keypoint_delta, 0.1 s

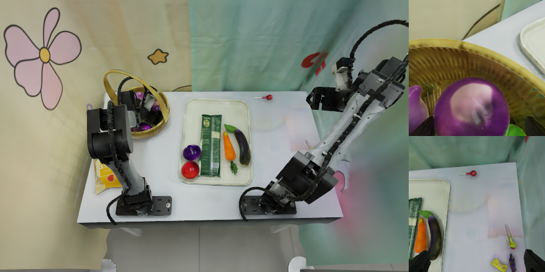R 384 570 454, -8 79 61, 100 9 1, 93. L -196 843 608, 38 62 68, 86 3 -51, 87. Camera 902, 2 87 49, 100 -2 0

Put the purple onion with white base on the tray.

R500500500495499500504500500 L504512515497499509483497503
